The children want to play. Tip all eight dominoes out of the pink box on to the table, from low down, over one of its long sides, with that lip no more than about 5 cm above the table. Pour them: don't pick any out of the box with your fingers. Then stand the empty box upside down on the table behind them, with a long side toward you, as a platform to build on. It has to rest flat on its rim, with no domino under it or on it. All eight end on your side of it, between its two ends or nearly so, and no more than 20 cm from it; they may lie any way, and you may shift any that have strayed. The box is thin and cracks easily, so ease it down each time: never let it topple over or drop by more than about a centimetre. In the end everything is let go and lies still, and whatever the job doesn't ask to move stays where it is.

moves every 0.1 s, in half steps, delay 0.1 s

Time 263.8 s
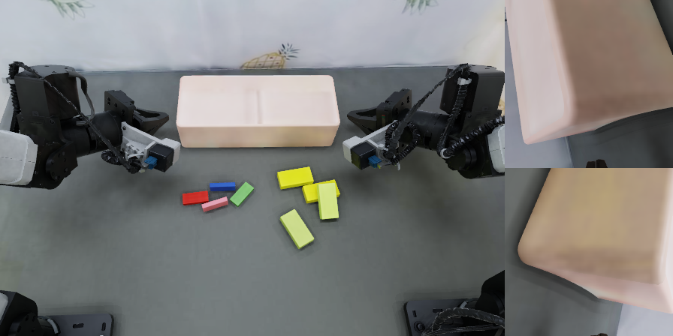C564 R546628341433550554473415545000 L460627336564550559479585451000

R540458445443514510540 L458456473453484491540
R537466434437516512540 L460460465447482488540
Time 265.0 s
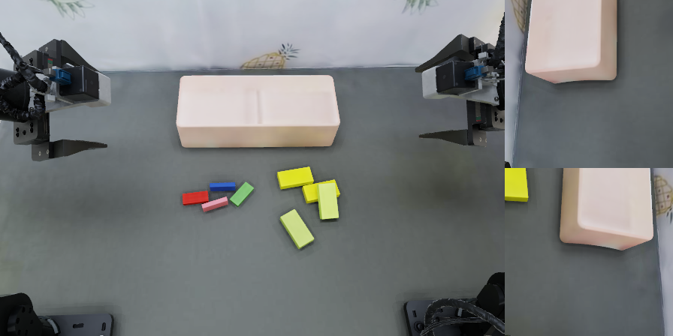C564 R561601326439574528497462592093 L447600319559573533508536407093

R503460426449520509500 L495456456459484489500
R500480442463514508500 L498478472472490492500
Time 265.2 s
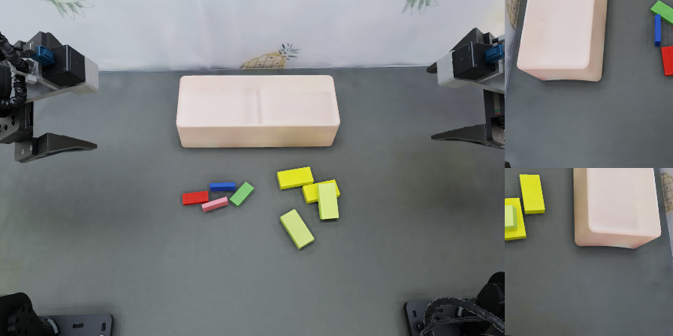C564 R562596322439575523502472596093 L446595315560575528513526404093

R497496454474510506500 L499494486482494495500
R498500466482508505500 L498494498490496497500
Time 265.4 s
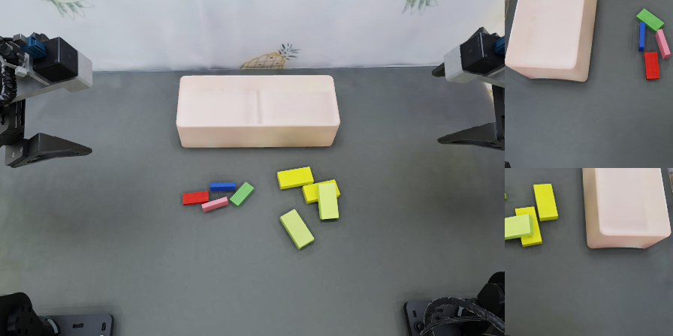C564 R562595320438576519504478598093 L446594312560576524515519403093

R500498474486506503500 L496492506494496498500
R500498478488506503500 L495492510
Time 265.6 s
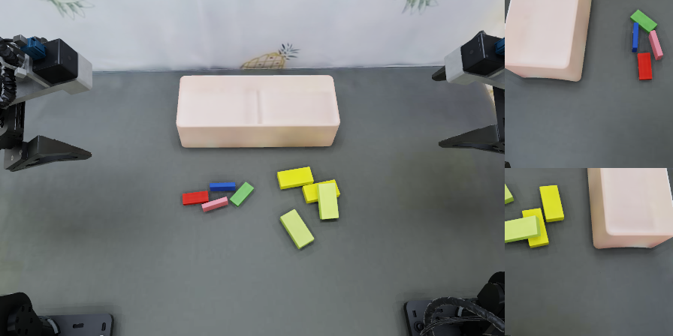C564 R562595318438576518505481598093 L446594311560577522515517403093

R499496482492506501500 L495494512
R499496488 L497498508
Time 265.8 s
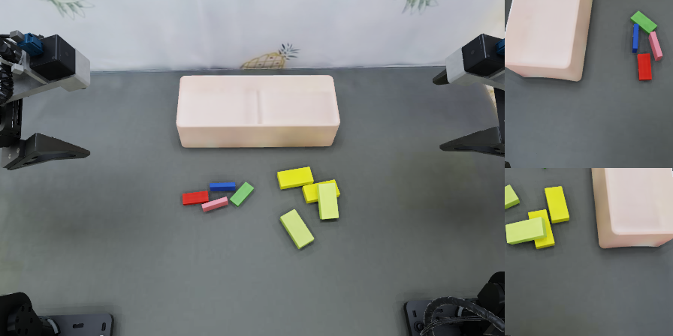C564 R562595317438577516506484599093 L446593312560576523516516403093

R499498492 L500500504
R500502496
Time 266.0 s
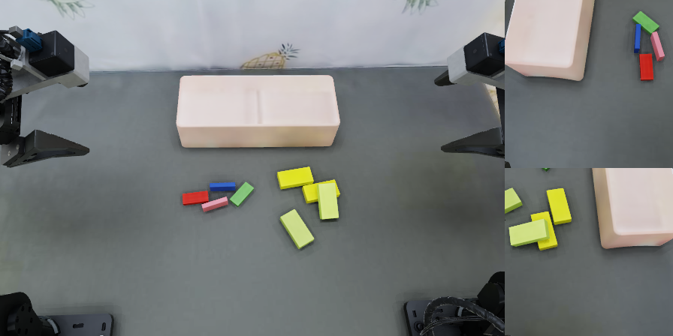C564 R562594316438577517507485599093 L446593312560576522517516403093

R500506498
R500506498
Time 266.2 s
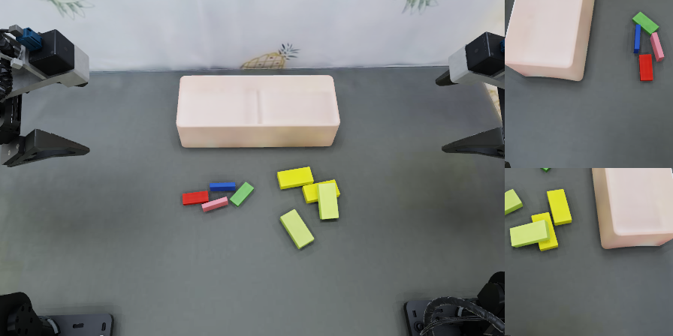C564 R562594316438576517508485599093 L446593312561576522517515403093

R500506498
R500504500
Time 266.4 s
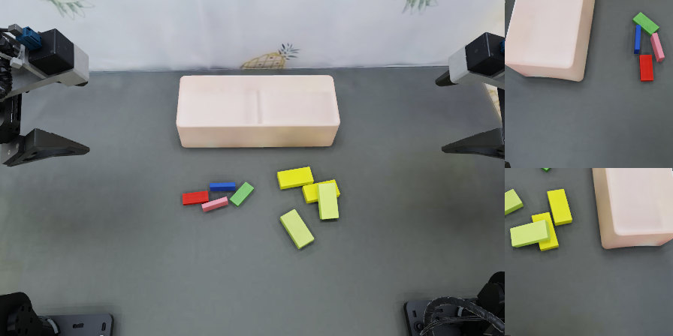C564 R562594316438577517508485599093 L446593312561576522517515403093

hold
hold
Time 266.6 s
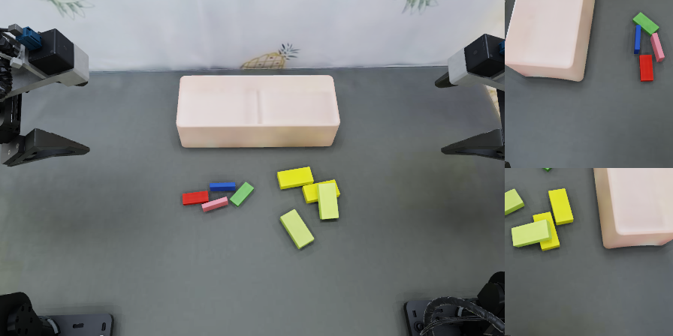C564 R562594316438577516508485599093 L446593312561576522517515403093

hold
hold
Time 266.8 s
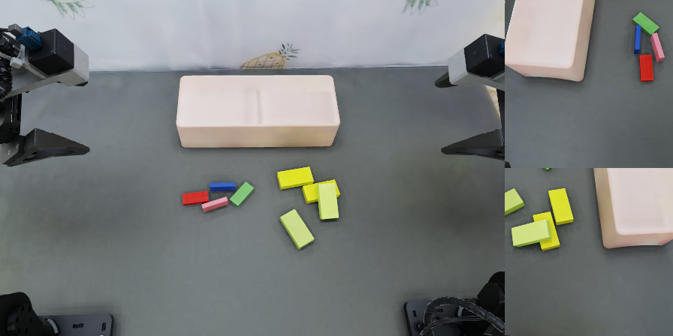C564 R562594316438577516508485599093 L446593312561576522517515403093

hold
hold
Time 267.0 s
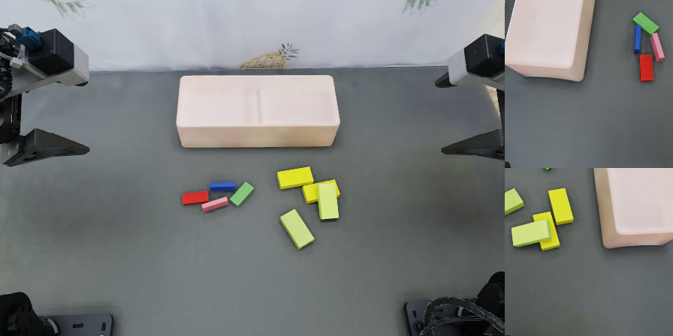C564 R562595316438577516508485599093 L446593312561576522517515403093

hold
hold
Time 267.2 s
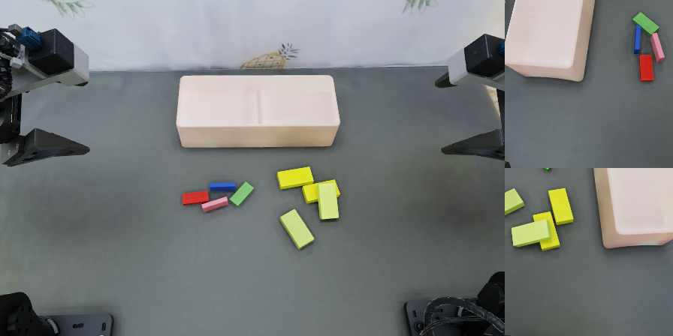C564 R562595316438577516508485599093 L446593312561576522517515403093

hold
hold
